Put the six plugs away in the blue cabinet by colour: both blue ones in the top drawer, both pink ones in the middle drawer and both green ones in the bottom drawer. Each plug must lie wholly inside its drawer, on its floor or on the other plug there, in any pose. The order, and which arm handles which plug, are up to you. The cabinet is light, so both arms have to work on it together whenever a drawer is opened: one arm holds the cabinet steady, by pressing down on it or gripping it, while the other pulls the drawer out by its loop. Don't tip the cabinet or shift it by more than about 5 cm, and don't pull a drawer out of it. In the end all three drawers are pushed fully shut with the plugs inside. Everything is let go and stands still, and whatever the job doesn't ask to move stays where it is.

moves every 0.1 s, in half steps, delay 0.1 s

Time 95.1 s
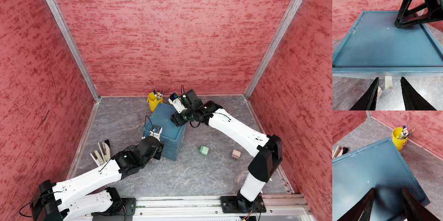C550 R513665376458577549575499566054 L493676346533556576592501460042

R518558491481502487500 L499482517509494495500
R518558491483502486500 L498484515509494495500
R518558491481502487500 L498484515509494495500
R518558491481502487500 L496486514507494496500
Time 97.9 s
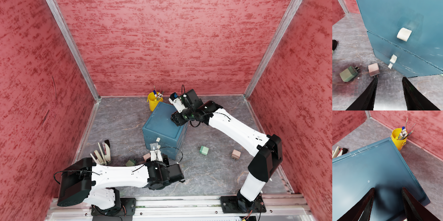C550 R514665376458576549576499565054 L491693334490558581598491519050

R514554485481502487500 L432564474482452516509
R514554485483502486500 L432558474480458516505
R514554485483502486500 L438538472480472518500
R514554485481502487500 L443530475479480521500
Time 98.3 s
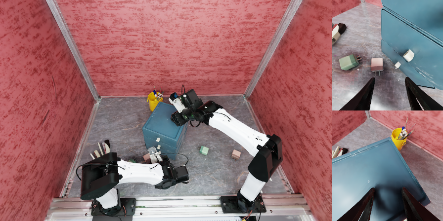C550 R514665376458576549576499565054 L488702334474560576590487541060

R514554485481502487500 L443526477480488523500
R514554485483502486500 L442528480478490525500
R514554485481502487500 L446530478478494525500
R514554485481502487500 L447532476476496526500
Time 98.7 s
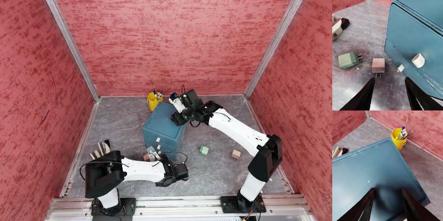C550 R514665376458576549576499565054 L486704336471560574587484547060

R514554485483502486500 L445534475477496528500
R514554485483502486500 L445534475475496528500
R514554485481502487500 L446534472476498530500
R514554485481502487500 L447528468476500530500
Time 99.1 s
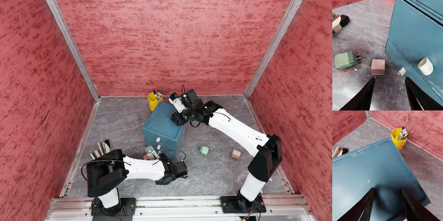C550 R514665376458576549576499565054 L485706338469561573585482550060

R514554485483502486500 L450524465476502530500
R514554485483502486500 L449522463474502531500
R514554485481502487500 L449520463474502531500
R514554485481502487500 L449520463474502531500
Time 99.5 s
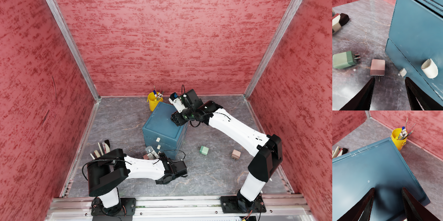C550 R514665376458576549576499565054 L485707339469561573584482551060

R514554485483502486500 L449520463474502531500
R514554485483502486500 L450516465478502531500
R514554485483502486500 L454510470481502528500
R514554485481502487500 L460502476486502525500
